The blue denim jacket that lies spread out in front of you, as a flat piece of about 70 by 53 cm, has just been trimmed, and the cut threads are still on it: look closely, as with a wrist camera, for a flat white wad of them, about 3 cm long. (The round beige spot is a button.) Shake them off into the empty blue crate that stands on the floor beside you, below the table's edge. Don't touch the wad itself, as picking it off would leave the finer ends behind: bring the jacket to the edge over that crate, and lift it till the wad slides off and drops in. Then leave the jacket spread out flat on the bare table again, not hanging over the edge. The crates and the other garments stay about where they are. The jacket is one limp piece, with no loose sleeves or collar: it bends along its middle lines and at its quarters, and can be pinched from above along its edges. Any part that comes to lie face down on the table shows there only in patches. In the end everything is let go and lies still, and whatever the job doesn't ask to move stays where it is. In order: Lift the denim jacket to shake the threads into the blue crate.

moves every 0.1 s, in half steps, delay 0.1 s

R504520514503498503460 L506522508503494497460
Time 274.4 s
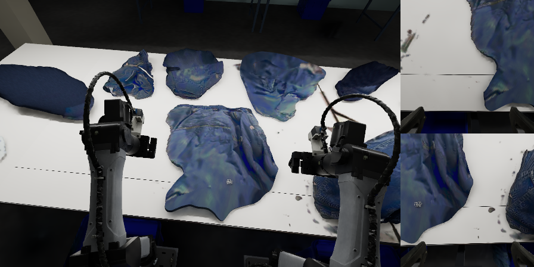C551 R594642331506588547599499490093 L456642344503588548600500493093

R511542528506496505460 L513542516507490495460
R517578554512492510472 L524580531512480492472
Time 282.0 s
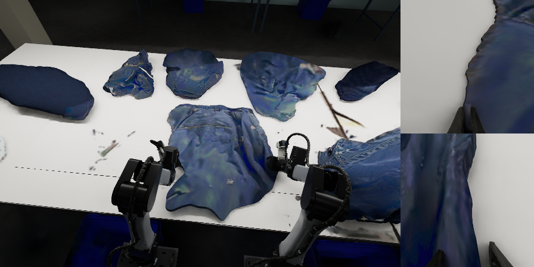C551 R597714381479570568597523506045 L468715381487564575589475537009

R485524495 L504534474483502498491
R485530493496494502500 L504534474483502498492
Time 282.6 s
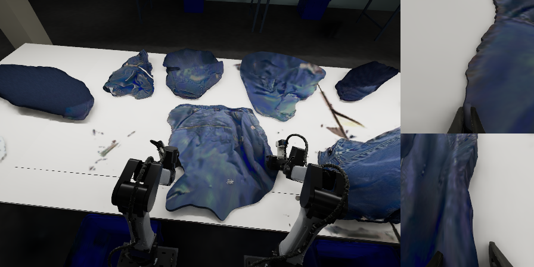C551 R597714383479566572597522508045 L468715381487564575589475537009

R487536475486496504500 L504534474483502498492
R487536475486496504500 L504534474483502498491
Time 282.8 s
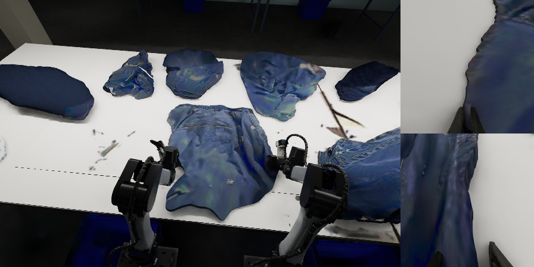C551 R597714384479566573597521509045 L468715381487564575589475537009

R488534474486498504500 L504534474483502498491
R488536474486498504500 L504534474483502498492
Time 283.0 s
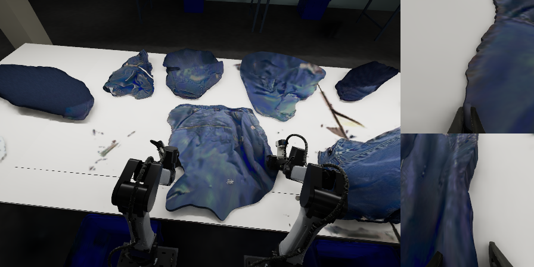C551 R597714384479565573597521509045 L468715381487564575589475537009

R488536474486498504500 L504534474483502498491
R488536474486496504500 L504534474483502498491
R488536474486496504460 L504534474483502498492
R488538474486498504460 L504534474483502498491
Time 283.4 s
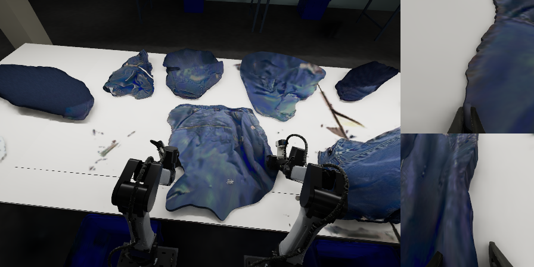C551 R596714384478565572597522510035 L468715381487564575589475537009

R498536475486500501476 L502534476483502498491
R507536474484504500490 L504534474483502498491
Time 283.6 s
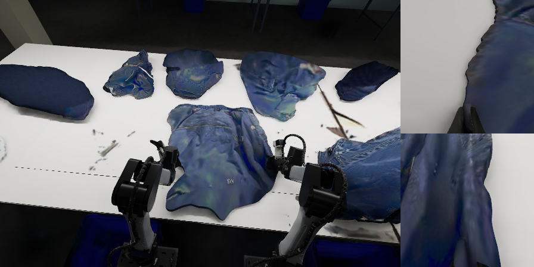C551 R594714384474565572596524513011 L468715381487564576589474537009

R509536474484506500490 L504534474483502498492
R509536474484506500490 L504534474483502498491
R512536474484506500490 L504534474483502498491
R512536474484506500490 L504534474483502498492
R512536474484506500490 L504534474483502498491
R509536474484506500490 L504534474483502498491
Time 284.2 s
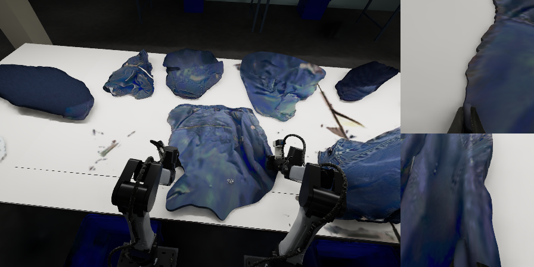C551 R594714384474565572596523514011 L468715381487564576589474537009

R492514475499504502490 L487510478497502500491
R476492476514504502490 L473486482514502502491
R451482477519504503490 L448476484520502501491
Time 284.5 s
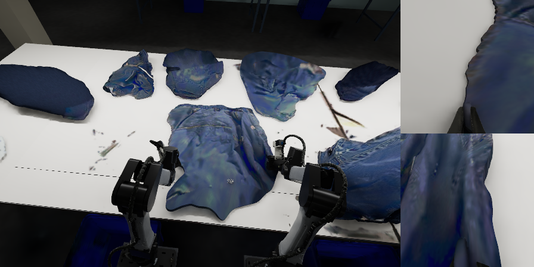C551 R593714383475563573596522514011 L468715381488563576589473537009

R428472483519504506490 L428466491523504504492
R429468497519504506490 L431462501522504505491
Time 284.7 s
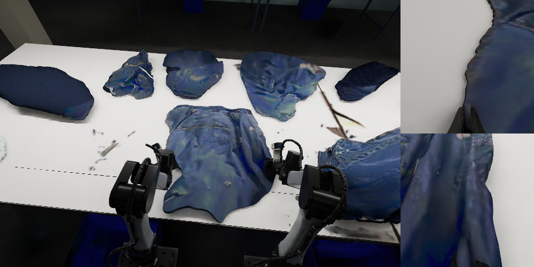C551 R589714381475559576596521516011 L464715379489561579589470536009

R425468498515506505490 L428462507519508506491
R425468496512508505491 L427462511517510504491
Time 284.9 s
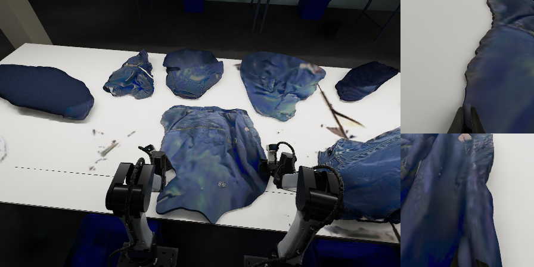C551 R583714380474557578596522517010 L458715378488559580588470536009

R418468490510510504491 L423460513516512503492
R443468496509510502491 L449462514513512503492
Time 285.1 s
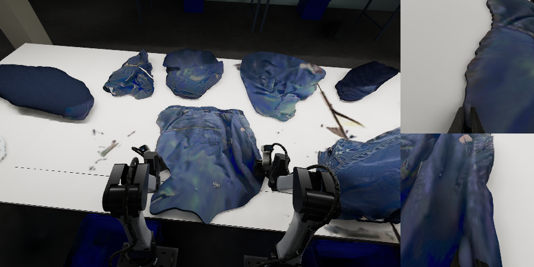C551 R576714379474556578596522517010 L451714377488558580588469535009

R446468493509512502491 L453462515513514503492
R444468489507512504491 L449462517514514502492
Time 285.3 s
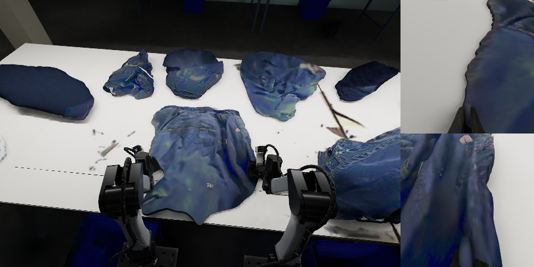C551 R570714377474556579596521517010 L445714376488558580589470535009

R428468483507514504491 L433460516514516502492
R448468490509514505491 L453462520514516502492
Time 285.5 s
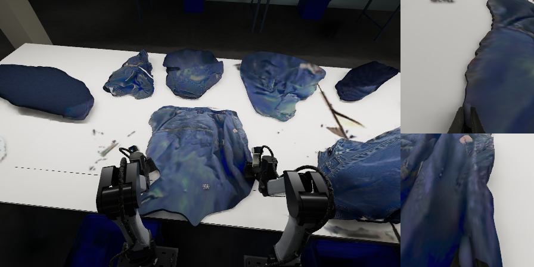C551 R564714375475556579597520516010 L439714376489558581589470535009

R449468488508514507491 L455462522514516502492
R446468486508514507491 L449460522514516502492
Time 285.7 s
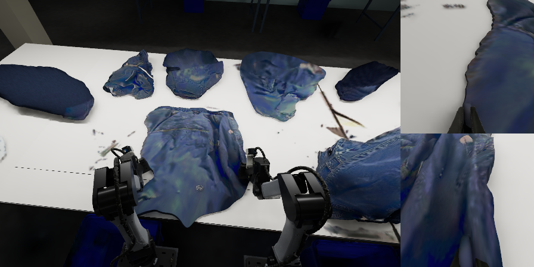C551 R559714374476556579597520515010 L434714375489558581589469534009

R430468480506516505491 L436462519514516502492
R445468487508514507491 L452462516513514503492
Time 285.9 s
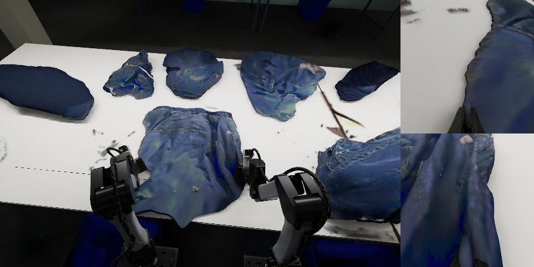C551 R554714372478556580597519514010 L429714375491558581589469532009

R446468486506514508491 L452462516513514503492
R445468484506514508491 L447462518513516503492
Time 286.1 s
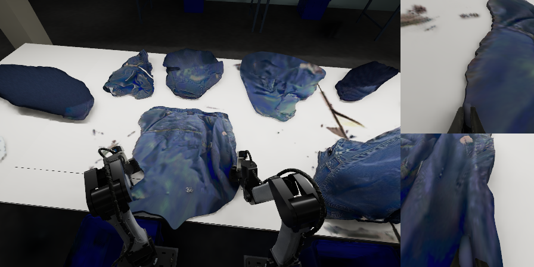C551 R548714370479556580598518513010 L423714374491558581590469531009

R430468477506516508491 L435464518513516503492
R445468484505514510491 L450466515513514503492
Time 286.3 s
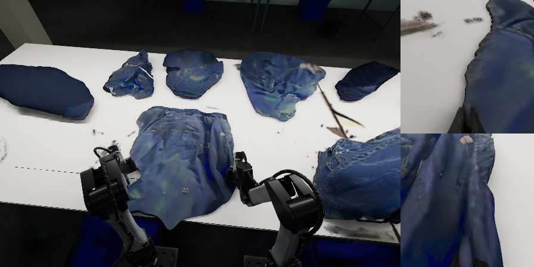C551 R543714368481556581598518511010 L418714375493557582590469530009

R446468486505514510491 L450466512513514503492
R441468486506514511491 L443464514513514503492
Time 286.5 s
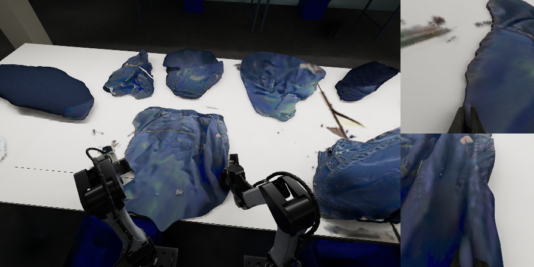C551 R538714365482556581598517510010 L413714374494557582591469528009

R423468482506512511491 L427464511512512505492
R440466490506510511491 L443464511512510505492
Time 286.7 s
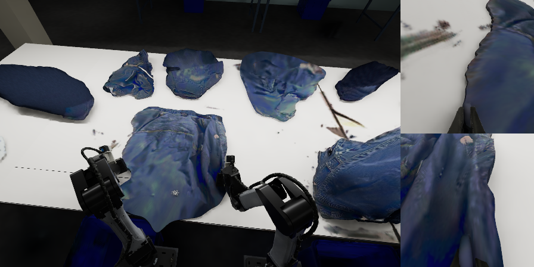C551 R533714363484556581598517508010 L409714374496557582591468526009

R439466495506510511491 L440464509510510506492
R432468497506510511491 L433464511512508505492
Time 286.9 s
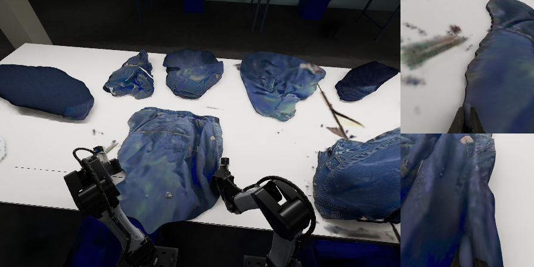C551 R528713360485556581598516507010 L404714374497557582591468525009

R412466492508510512491 L416462509512508505492
R430468498508508512491 L433464508512506505492
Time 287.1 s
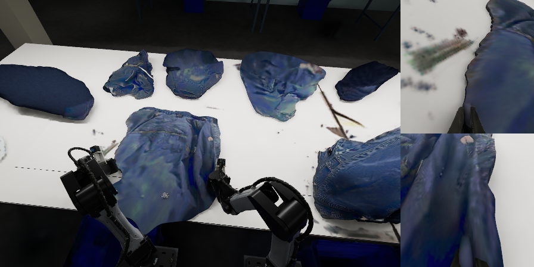C551 R523713359487556581599516505010 L399714374499556583591467524009

R432466499508508512491 L432464505510506506492
R428466498508508512491 L428464507510506506492
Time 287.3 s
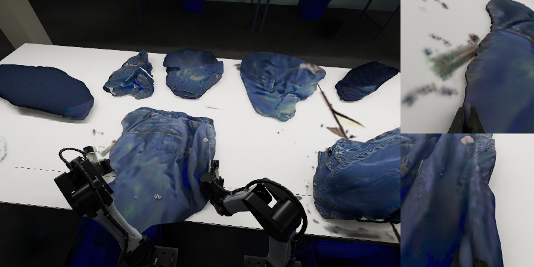C551 R518713357487556582599515505010 L393714373499556583592467523009

R409466495507508514491 L411464505510506506492
R426466500508508515491 L426464503510506506492
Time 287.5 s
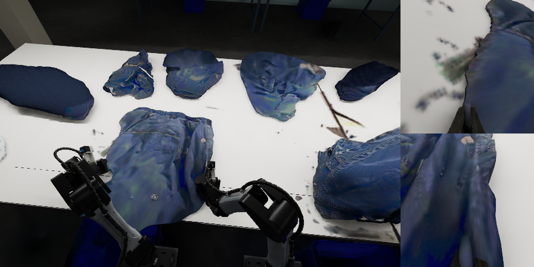C551 R513713356488556582599514504010 L389714373501556583592466522009

R428466498508506515491 L428464501510506506492
R425466498507508514491 L425464501510506506492
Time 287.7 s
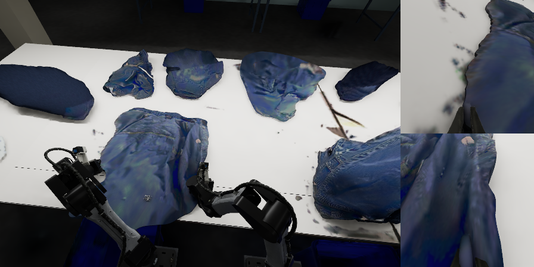C551 R507713354488556582599515504010 L383714372501555583592466521009

R409466495507508514491 L411464499510506506492
R425466498507506514491 L426464497511504509492
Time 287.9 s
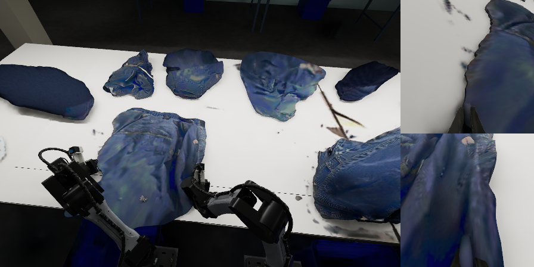C551 R502713353489555583599514503010 L378714372502555583592466520009

R426466497508506515491 L427466493510504506492
R425466496507508514492 L425466496509504505492
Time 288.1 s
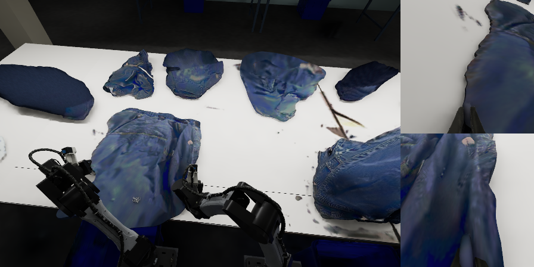C551 R495713352489555583599514503010 L372713371502555584592466520009

R410464497508508515492 L412464498510506506492
R425466498507506517492 L426466494509504508492
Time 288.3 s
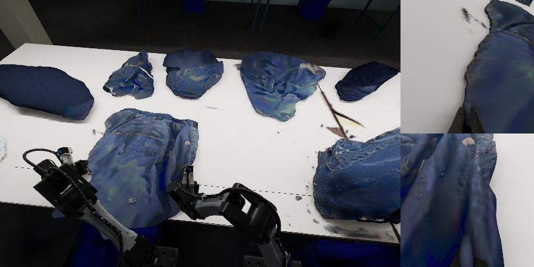C551 R490713351490555583599514502010 L367713371503554584592465519009

R438466499505506515492 L437468490508502507492
R448466502507506514492 L447468494508504507492
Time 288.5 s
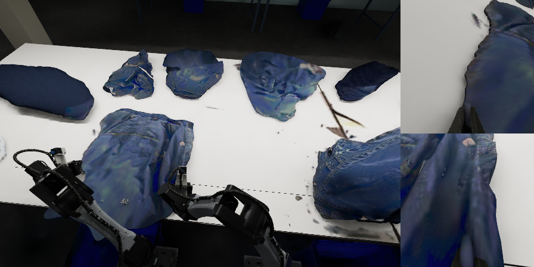C551 R485713349490554583599514503010 L361713370503554584592466519009

R448466505507506514492 L447466497508504507492
R449466507505506515492 L449466495510502506492
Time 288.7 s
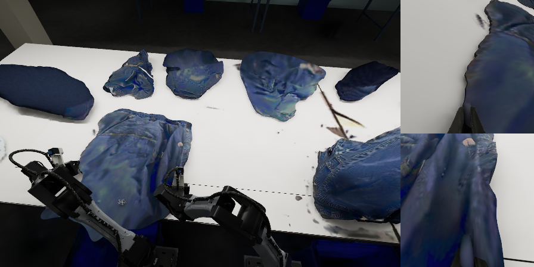C551 R481713348491554583599513502009 L358713369504554584592465518009

R457466507505506515492 L457466495510502506492
R462466510507506517492 L461466496509502508492
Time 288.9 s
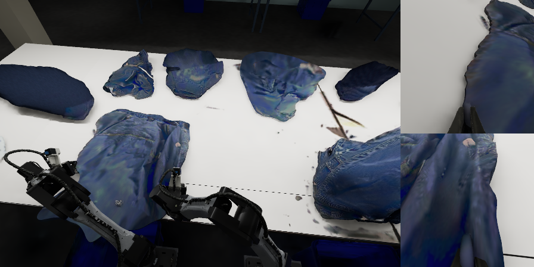C551 R479713348491554584599513502009 L355713369504554584592465518009

R465466510506506518492 L464466498509502508492
R467466511506506518492 L464466498509502508492
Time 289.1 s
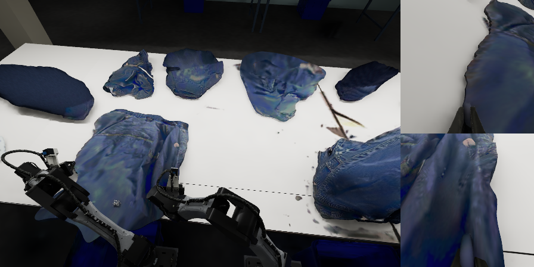C551 R477713347492554584599512502009 L354713369504554584592465518009

R464466511506506518492 L463466497509502508492
R464466511506504518492 L461466496509502508492
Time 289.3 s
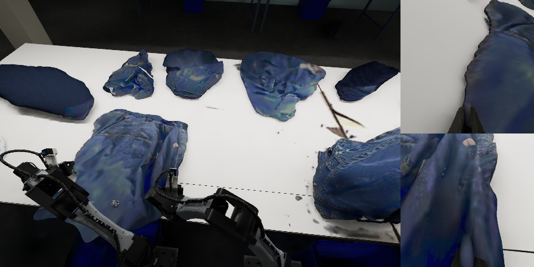C551 R476713347492554584599512502009 L352713369504554584592465518009

R468466512506504518492 L469466497509502508492
R475466513506504518492 L474466496509500508492
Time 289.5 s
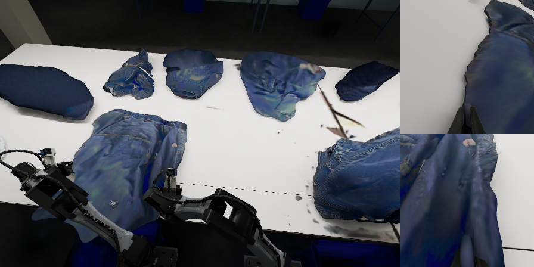C551 R474713346492554584599512502009 L351713368505554584592464518009

R478466516506504518492 L479466497511500509492
R480466517506504518492 L480466499511500509492
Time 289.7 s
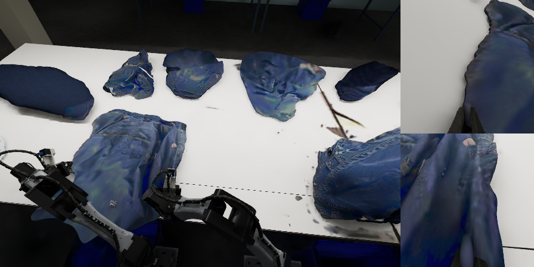C551 R474713346492554584599512502009 L351713368505554584592464518009

R481466516506504518492 L480466499511500509492
R481466516506504518492 L480466499511500509492
